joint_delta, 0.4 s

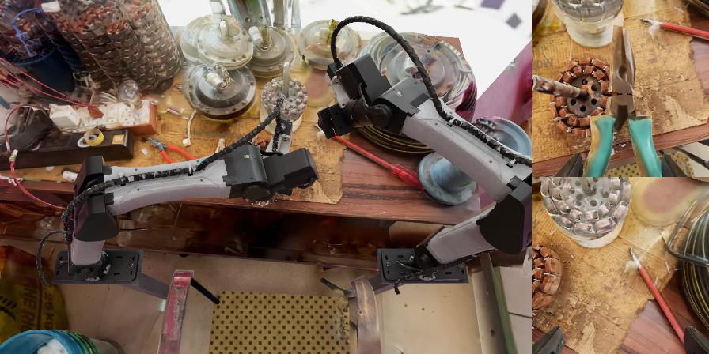R joints 38 87 77 -50 7 11, 311 -185 196, 46 21 -86, 42 -91 0, 86. L joints -76 119 108 -58 -30 -53, 194 -44 167, 56 -19 -81, -30 -95 2, 57. Camera -149 -19 909, 40 0 -92, 0 -100 -1

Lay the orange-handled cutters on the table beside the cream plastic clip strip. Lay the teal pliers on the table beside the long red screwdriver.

R414441447484469447501 L495614609505501530460
